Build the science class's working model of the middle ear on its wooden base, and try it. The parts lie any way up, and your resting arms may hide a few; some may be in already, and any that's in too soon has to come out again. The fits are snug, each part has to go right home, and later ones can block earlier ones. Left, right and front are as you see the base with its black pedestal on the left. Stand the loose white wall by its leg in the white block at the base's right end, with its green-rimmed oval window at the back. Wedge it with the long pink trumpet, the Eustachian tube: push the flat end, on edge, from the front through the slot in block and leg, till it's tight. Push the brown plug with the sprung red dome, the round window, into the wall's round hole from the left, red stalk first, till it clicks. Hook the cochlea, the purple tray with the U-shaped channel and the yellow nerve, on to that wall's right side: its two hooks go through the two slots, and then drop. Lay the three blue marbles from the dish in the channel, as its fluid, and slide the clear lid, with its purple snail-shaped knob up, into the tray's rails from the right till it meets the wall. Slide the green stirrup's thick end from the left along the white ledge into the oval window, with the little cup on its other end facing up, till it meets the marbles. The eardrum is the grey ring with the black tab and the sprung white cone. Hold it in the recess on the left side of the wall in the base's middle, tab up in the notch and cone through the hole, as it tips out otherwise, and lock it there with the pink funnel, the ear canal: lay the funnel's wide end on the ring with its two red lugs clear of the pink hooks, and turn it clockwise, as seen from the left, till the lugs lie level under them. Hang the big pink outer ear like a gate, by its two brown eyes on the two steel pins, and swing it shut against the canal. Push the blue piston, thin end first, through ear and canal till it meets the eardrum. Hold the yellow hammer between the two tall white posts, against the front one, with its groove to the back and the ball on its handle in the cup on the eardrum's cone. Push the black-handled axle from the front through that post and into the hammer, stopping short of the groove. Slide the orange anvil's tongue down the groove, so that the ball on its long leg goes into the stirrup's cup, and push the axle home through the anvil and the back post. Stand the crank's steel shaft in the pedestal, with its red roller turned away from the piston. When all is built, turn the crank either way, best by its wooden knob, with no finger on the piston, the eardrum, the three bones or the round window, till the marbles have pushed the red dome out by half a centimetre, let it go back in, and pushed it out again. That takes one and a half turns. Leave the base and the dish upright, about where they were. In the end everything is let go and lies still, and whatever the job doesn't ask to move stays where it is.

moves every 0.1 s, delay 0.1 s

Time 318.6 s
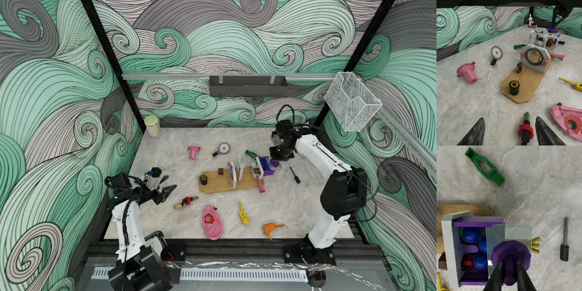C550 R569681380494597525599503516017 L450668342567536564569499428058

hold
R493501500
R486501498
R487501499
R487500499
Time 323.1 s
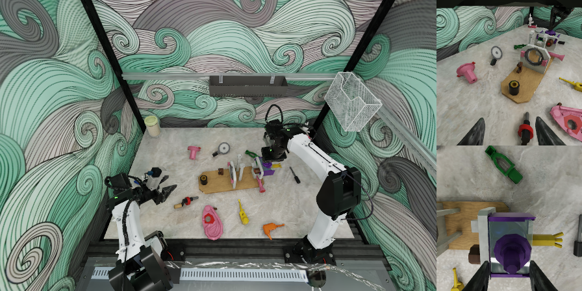C550 R559678378494597524599503516044 L450668342567536564569499428058

R497480511502483498500
R495491519501476497500
R492496525500472497500
R493492528501471499500
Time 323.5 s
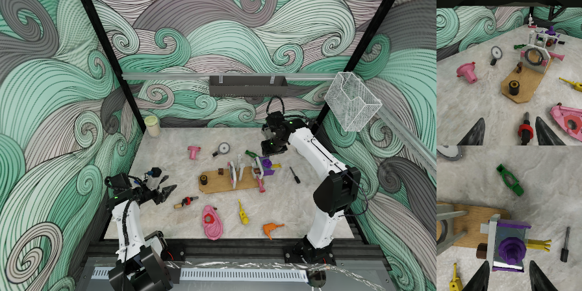C550 R557671384492596527595499532044 L450668342567536564569499428058

R493485527503471500500
R492486524504472501506
R492490522504472501506
R492504522502472501505
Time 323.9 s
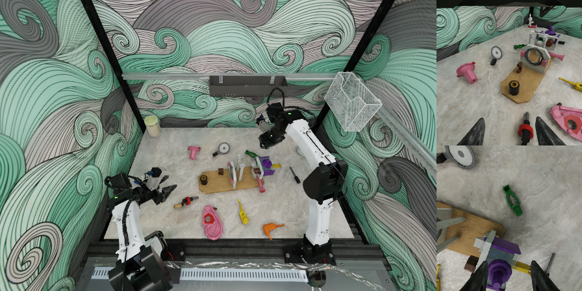C550 R556668394486595529585497552048 L450668342567536564569499428058

R493515524501473500500
R493527521499477501500
R493533518498481501500
R492530515498484502500
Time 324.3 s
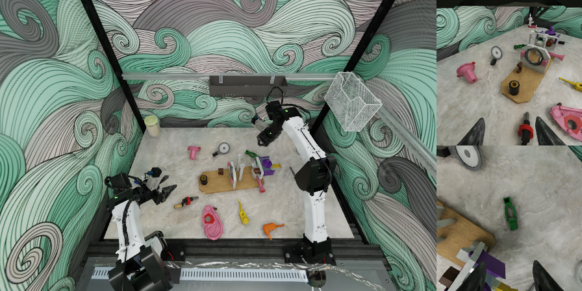C550 R555677403482595524570496571051 L450668342567536564569499428058

R491529518500487503500
R492528518501489504500
R493525515501491504500
R494524512501492504500
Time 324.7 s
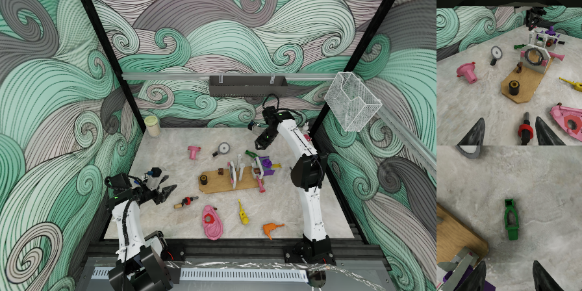C550 R554688407480596520563497578051 L450668342567536564569499428058

R495523509500492504500
R495522506499493504500
R495517505499495503500
R495515503498495503500
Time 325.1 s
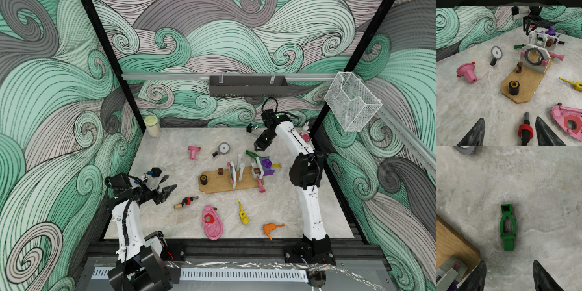C550 R554693410478596519559497581051 L450668342567536564569499428058

R495513502498496503500
R496512501498496503500
R496509502499497504500
R496507503500497504500
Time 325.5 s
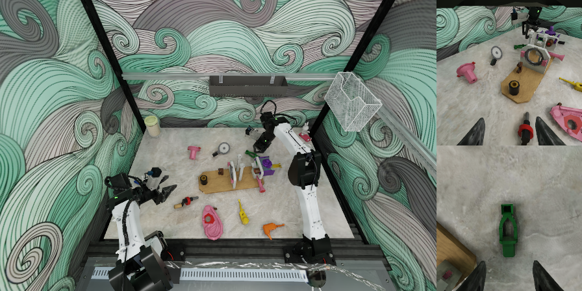C550 R554698410478596517557498582051 L450668342567536564569499428058

R496509502499497504500
R496511500498497503500
R496510499498497503500
R497507498498498503500
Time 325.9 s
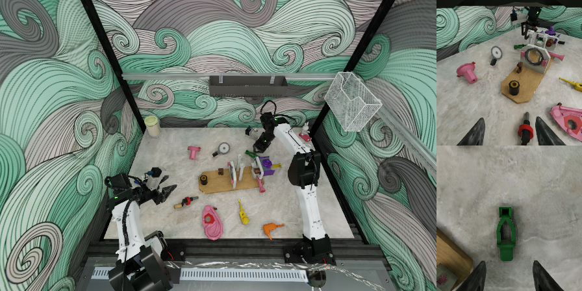C550 R554699411478596518556498583051 L450668342567536564569499428058

R497505498498498503500
R497503498498498503500
R497503498498498503500
R497503498498499503500
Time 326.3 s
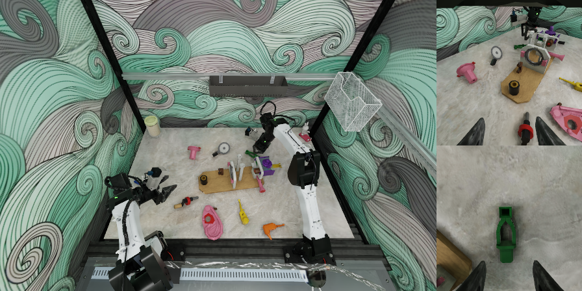C550 R554700411477596517555498583051 L450668342567536564569499428058

R497502499499499503500
R498500499
hold
hold
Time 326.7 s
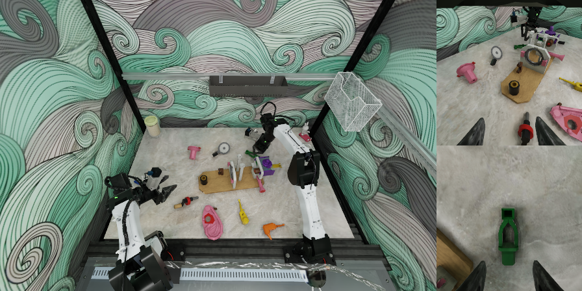C550 R553701411475596516554501584051 L450668342567536564569499428058

hold
hold
hold
hold
